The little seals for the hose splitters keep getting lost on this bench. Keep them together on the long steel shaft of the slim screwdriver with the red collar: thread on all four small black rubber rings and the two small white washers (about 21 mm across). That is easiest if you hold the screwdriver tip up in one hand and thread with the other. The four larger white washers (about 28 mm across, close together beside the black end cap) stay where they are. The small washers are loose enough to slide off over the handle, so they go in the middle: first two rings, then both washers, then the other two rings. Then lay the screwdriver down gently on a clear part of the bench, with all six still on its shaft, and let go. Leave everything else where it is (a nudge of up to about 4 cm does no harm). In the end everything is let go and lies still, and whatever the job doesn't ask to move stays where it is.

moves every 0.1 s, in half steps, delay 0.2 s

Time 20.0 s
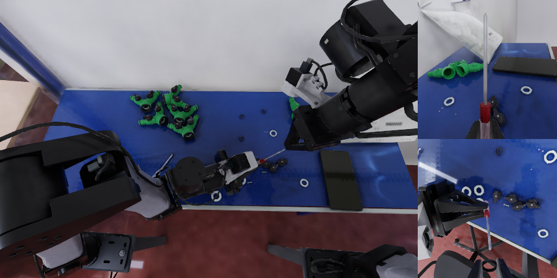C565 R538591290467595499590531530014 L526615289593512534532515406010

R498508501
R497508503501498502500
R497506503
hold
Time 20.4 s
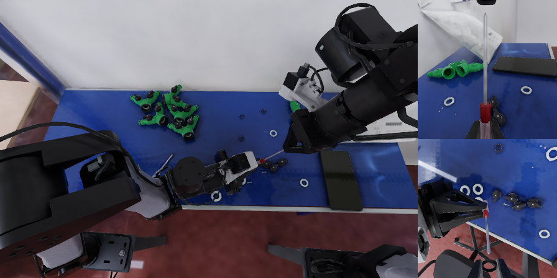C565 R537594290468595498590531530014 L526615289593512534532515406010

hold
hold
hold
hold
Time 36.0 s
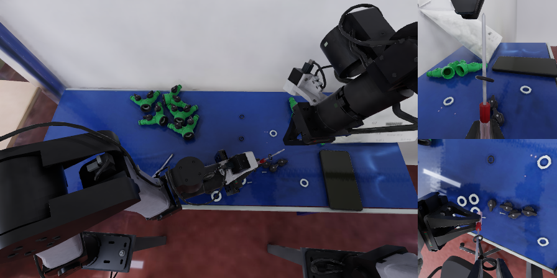C565 R539594294464593500591535524014 L526615289593513533531515406010

R498490486
R499498496
hold
R500498506
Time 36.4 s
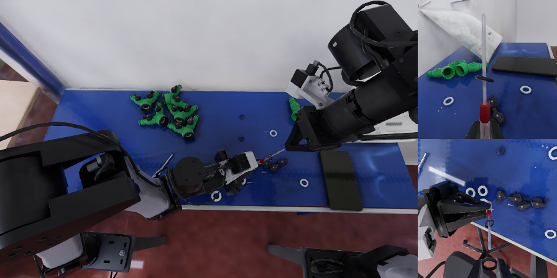C565 R538592290461592498589538525014 L526615289593513533531515406010

R500498506
R500498506
R500498506
R500498506
R500498506
R500500506
R500500503
hold
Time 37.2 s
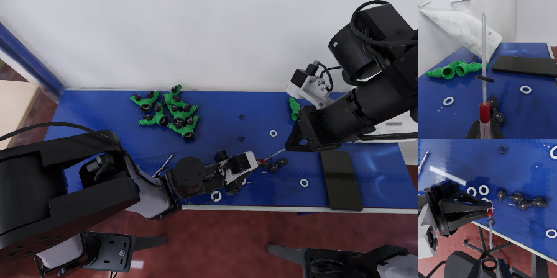C565 R538591290461592498589538525014 L526615289593513533531515406010

hold
R500508503
R498512501
R497518500499498498500
R496524498
R497524497
R497524497
R499520498
R499520498
R499520498
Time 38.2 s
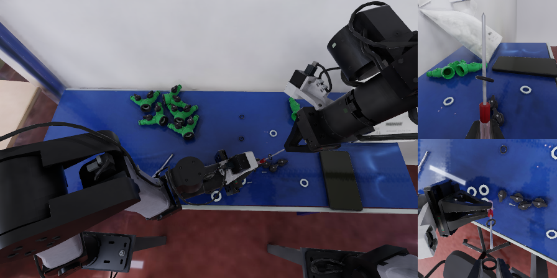C565 R538592290461592498589538526014 L526615289593513533531515406010

R499520498
R499516498
R498510501
R500506503
R501504502
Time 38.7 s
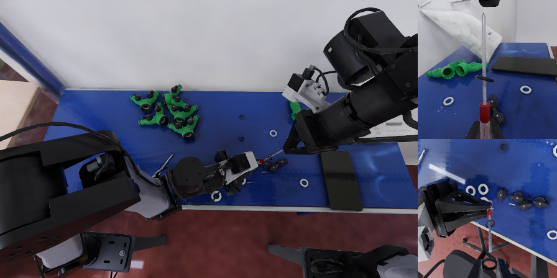C565 R537594289461592497589538526014 L526615289593513533531515406010

hold
hold
hold
hold
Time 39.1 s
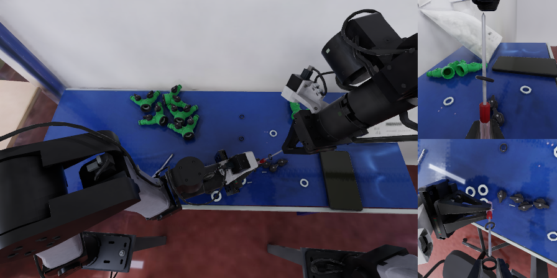C565 R537594289461592497589538526014 L526615289593513533531515406010

R500506500
R496512501502498499500
R494516502
R491516502503498500500
R495510504
R495512504503498500500
R494512505
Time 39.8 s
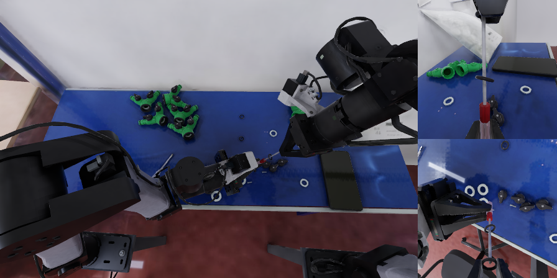C565 R536597289462592496588538527014 L526615289593513533531515406010

R493514504504498502500
R493516504
R495510504
R495502504
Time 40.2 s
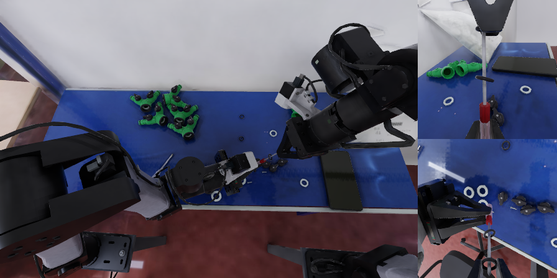C565 R535600289461592497588538528014 L526615289594513533531515406010

R497496503
R497496503
R498496501
hold
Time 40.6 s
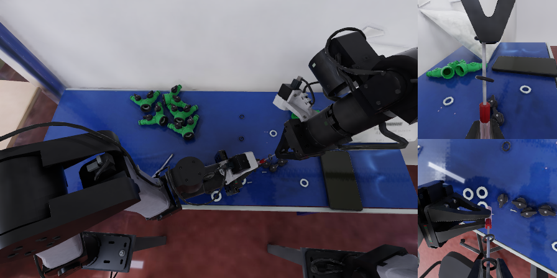C565 R535600289461592497588538529014 L526615289594513533531515406010

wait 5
R500496500502500499523
R500496500502500499523
R511472501502500499514
R521450503
R547438496502500493500
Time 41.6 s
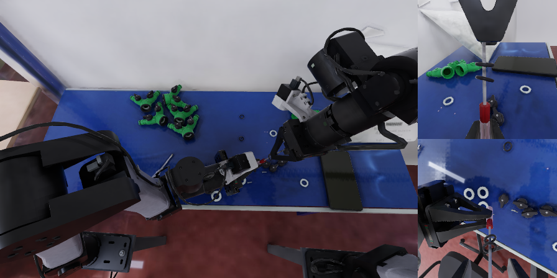C565 R535600289461592497588538529036 L526615289594513533531515406010

R572442482501498486500
R571464472497498484500
R569500464497496479500
R565532462499494474500
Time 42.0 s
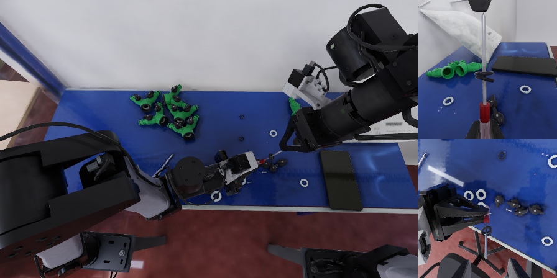C565 R541593291463593500589535529036 L526615289594513533531515406010

R569554464499496472500
R566574469499496469500
R556578483503496470500
R549582492508496472500
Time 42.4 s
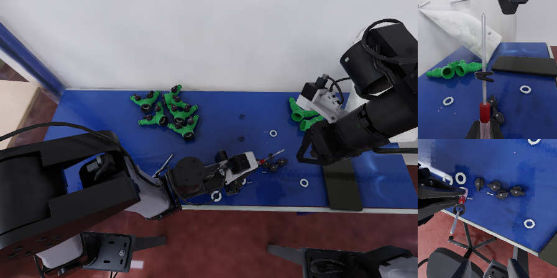C565 R549599284474597497592526529036 L526615289594513533531515406010

R537556503509498479500
R534554505511498480500
R535560507511498480500
R538574498509498477500
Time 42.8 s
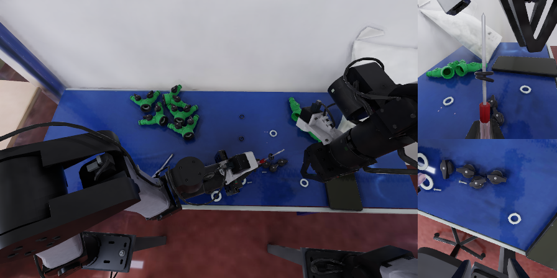C565 R554610282484599497594516530036 L526615289594513533531515406010

R534558500509498479500
R525546507510498484500
R518540511509498486500
R515540508506498489500
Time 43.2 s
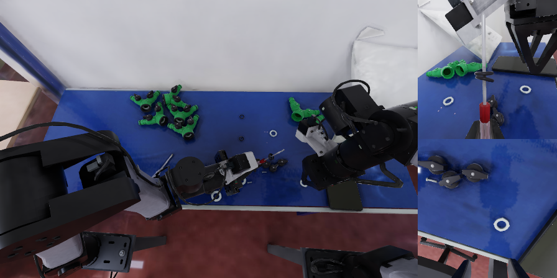C565 R558621281493600498595507530036 L526615289594513533531515406010

R514538504503498492500
R513536502501500492500
R513532499501498492500
R514530498499498490500
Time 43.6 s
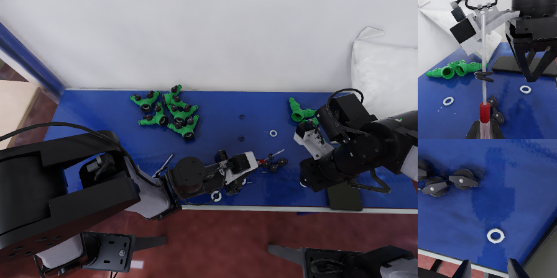C565 R559625282495600502595504531036 L526615289594513533531515406010

R513528497498498491500
R513528497498498491500
R513528494498498491500
R512522495499498493500
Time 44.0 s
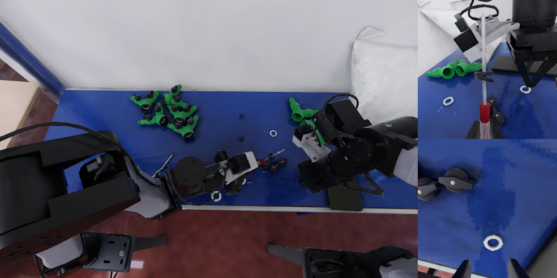C565 R560629282497600502595503531036 L526615289594513533531515406010

R510516496498498494500
R509512495496498493500
R510510494495498494500
R512510492495500494500
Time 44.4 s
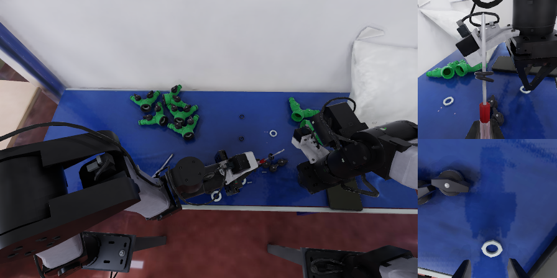C565 R560630282497600503595502531036 L526615289594513533531515406010

R512508492496500493500
R510508494498500494500
R509506495
R505504496
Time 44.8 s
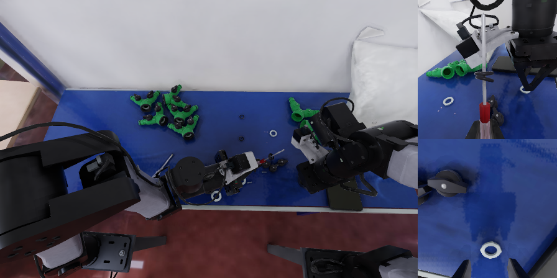C565 R560631282498600502595501531036 L526615289594513533531515406010

hold
hold
hold
hold
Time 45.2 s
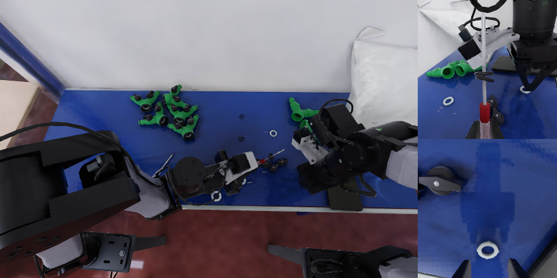C565 R561631282500600502595500531036 L526615289594513533531515406010

R498506501
R495510504498498501500
R495514504497498500500
R495516504497498500500
R495514504497498500500
R495514504497498500500
R496512501494498500500
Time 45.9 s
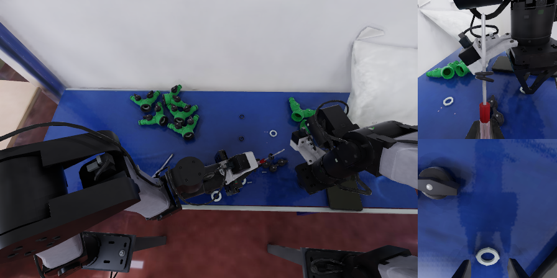C565 R561634282501600499595500532036 L526615289594513533531515406010

R497510500
R496504501
R496504501
R496504501
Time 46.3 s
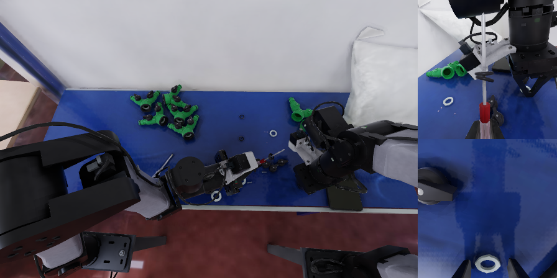C565 R561635282501600497595500532036 L526615289594513533531515406010

R496504501
R496504501
R496504501
R496504501
R496504501
R496504501
R496504501
R496504501
R496504501
R496504501
R496504501498500501479
R496504501498500501479
R496504501498500501489
R494504500498500501494
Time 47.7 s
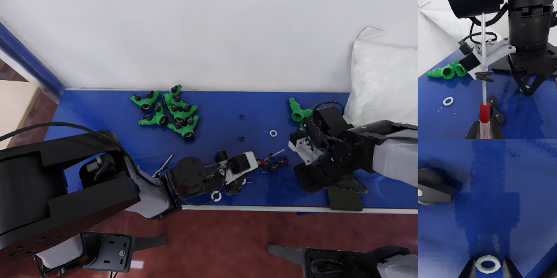C565 R561635282502600498595499532022 L526615289594513533531515406010

R494504500498500501494
R494504500498500501494
R494482500498500501504
R494460500
R487420503498500510500
R480382507499502517500
R470358508501506528500
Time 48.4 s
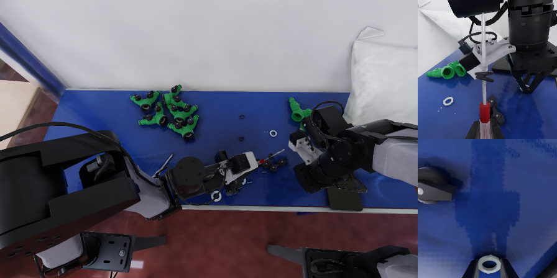C565 R561633282502600496595499532022 L526615289594513533531515406010

R460350497497506540500
R457354487491508545500
R453358483488506547500
R443360483491506550500
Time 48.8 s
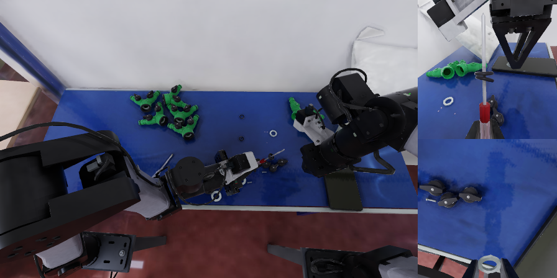C565 R556613288489599501595510530022 L526615289594513533531515406010

R437364483491506553500
R436402484490504540500
R442440485490504528500
R450470485487504519500
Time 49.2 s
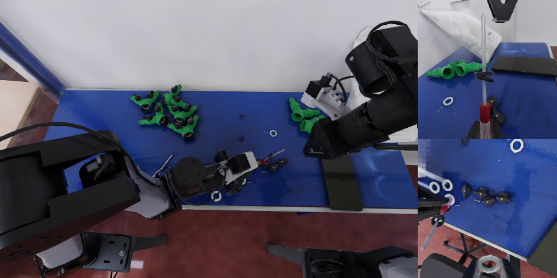C565 R549595291469595502591529530022 L526615289594513533531515406010

R455480488489506515500
R462476496494506511500
R465472499496508511500
R466472503499506511500
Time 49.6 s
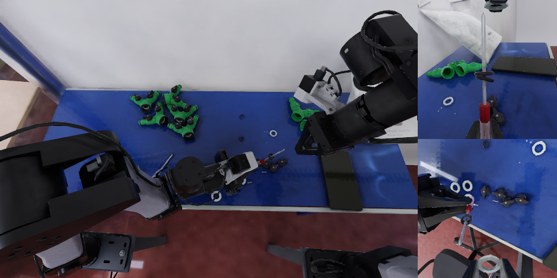C565 R544595290466594498590533528022 L526615289594513533531515406010

R469474503499508511500
R468474506501506510500
R471472507501506510500
R477472507502506511500
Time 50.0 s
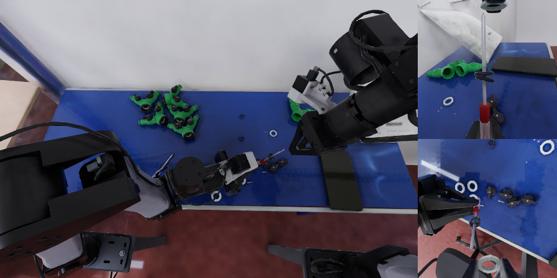C565 R541595289466594496590534527022 L526615289594513533531515406010

R482474507502506511500
R484474506502506511500
R486474505502506511500
R486474505502506511500
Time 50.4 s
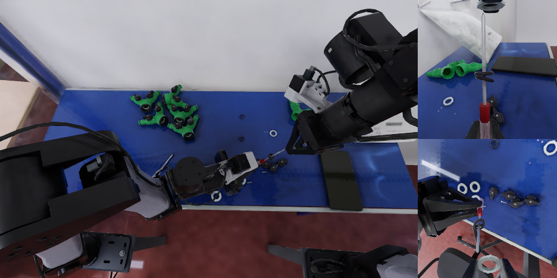C565 R540595290466594496590534527022 L526615289594513533531515406010

R487478503502504509500
R490484501502502506500
R496490498
R497494497
